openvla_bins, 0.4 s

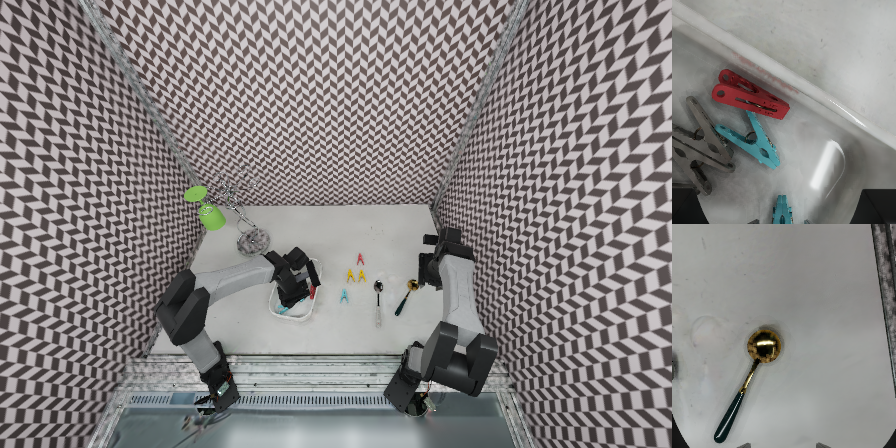R 312 213 786, 10 39 92, 98 11 -15, 48. L -174 288 860, 21 65 73, 34 66 -68, 33. Camera 881, -2 -64 -77

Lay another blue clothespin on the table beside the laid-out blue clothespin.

128 128 128 128 128 128 164 129 130 132 125 127 128 113
